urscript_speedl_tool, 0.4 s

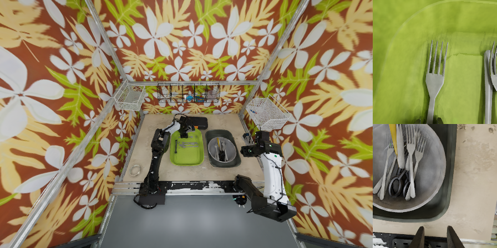R 396 688 307, -3 94 35, 100 0 9, 26. L -1 874 551, 37 93 6, 16 0 -99, 19. Camera 893, 0 78 63, 100 0 0

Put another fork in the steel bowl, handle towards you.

speedl(in_tool([0.001, 0.000, 0.000, -0.01, 0.00, 0.00]), a=5) # right
rq_move(184) # right
speedl(in_tool([0.030, -0.003, -0.120, 0.00, -0.01, -0.01]), a=5) # left
rq_move(255) # left
